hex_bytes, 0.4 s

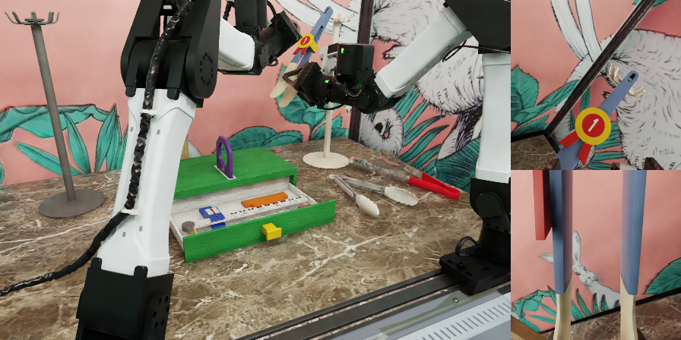R 90 152 933, -64 0 76, 57 67 48, 39. L 70 40 902, 43 -13 89, 67 -61 -42, 54. Camera 410, 0 38 92, 100 0 0

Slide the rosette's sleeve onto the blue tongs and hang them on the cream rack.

7E98678017F58067E8FFF8008008008008008006FA
